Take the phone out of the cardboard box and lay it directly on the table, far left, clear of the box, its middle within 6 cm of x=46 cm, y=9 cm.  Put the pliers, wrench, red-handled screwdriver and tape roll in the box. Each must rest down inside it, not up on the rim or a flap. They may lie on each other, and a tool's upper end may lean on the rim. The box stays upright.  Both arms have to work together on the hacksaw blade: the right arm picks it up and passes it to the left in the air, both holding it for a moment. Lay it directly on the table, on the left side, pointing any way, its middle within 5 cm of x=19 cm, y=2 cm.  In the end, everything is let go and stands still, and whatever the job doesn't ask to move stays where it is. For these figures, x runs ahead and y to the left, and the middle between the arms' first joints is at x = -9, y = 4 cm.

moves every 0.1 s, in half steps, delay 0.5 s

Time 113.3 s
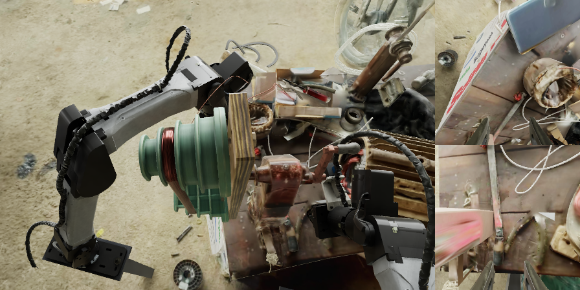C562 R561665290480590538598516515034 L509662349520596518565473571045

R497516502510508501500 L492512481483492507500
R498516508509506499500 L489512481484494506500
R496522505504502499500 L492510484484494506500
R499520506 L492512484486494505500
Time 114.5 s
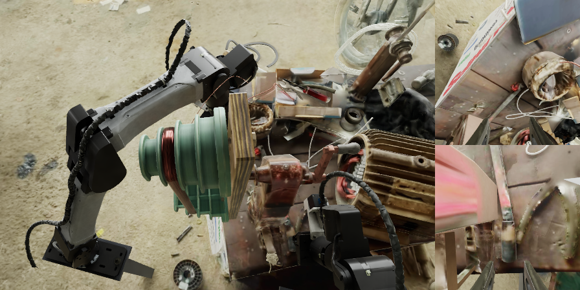C562 R556679280479590538598518510034 L512659348522597511558478578045

R502496511509500499500 L487516487490496507500
R502496511509500499500 L489514491492498506500
R502498511507500500500 L491508494493498504500
R503498508 L492506496
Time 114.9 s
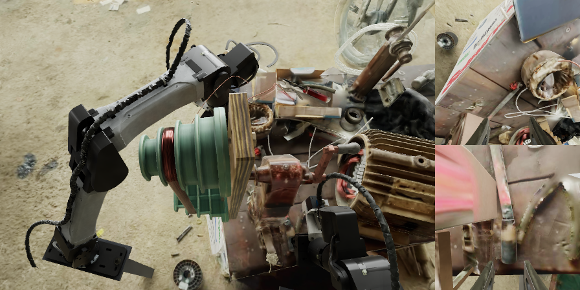C562 R555681280479591537598518510034 L513658348523597510557478579045

R503498505 L497504499
R501500502
L501496502
L501496502
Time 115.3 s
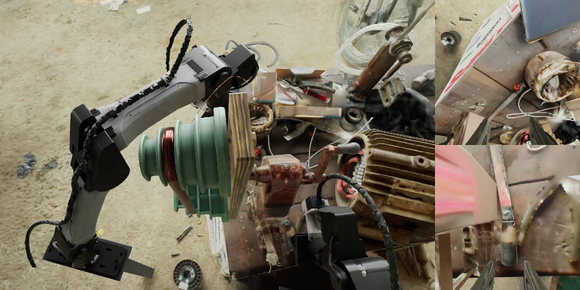C562 R555681280480590539598518510034 L512660346521598507557482580045

hold
hold
hold
hold
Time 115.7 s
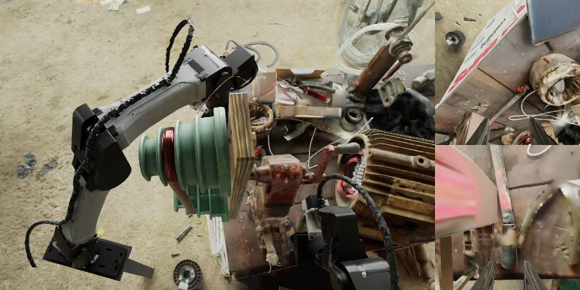C562 R555681281479589540598518511034 L511661346519598506557484581045

R496518498497498499500
R494532499
R493540500494496499500
R492534503
